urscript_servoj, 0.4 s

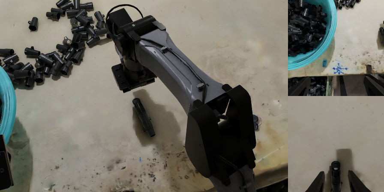R joints 15 139 130 -70 2 7, 500 -62 73, 18 2 -98, 12 -99 0, 40. L joints 12 78 100 -83 6 11, 283 233 310, 48 1 -88, -1 -100 -2, 92. Camera 107 23 700, 48 -14 -86, -28 -96 0
servoj([0.2638, 2.4179, 2.2723, -1.2283, 0.0354, 0.1272]) # right
rq_move(145) # right
servoj([0.2144, 1.3542, 1.7405, -1.4526, 0.1071, 0.1994]) # left
rq_move(0) # left

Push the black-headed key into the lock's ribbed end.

halt
